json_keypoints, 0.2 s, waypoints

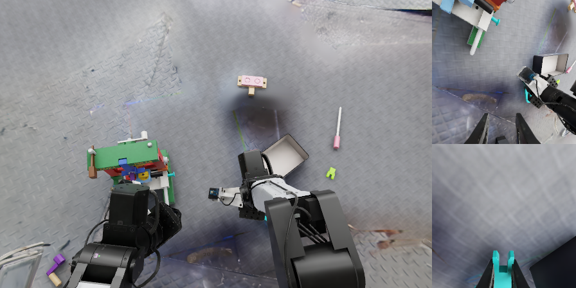R 278 -198 31, 7 -2 -100, 90 -43 7, 19. L 271 7 211, 27 -38 -88, 29 -84 45, 32. Camera 165 -64 875, 34 -10 -93, -29 -96 0
{"right": {"points": [270.1, -195.8, 150.7, 260.1, -189.3, 29.6, 295.7, -206.2, 32.2]}, "left": {"points": [238.3, 52.2, 317.1, 278.3, -15.2, 222.7, 263.3, 28.4, 199.3]}}

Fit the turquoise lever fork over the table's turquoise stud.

{"right": {"points": [274.5, -197.9, 173.9, 270.7, -187.3, 54.0, 287.6, -198.0, 54.2]}, "left": {"points": [238.3, 52.2, 317.1, 278.5, -15.7, 222.9, 263.2, 28.8, 199.1]}}
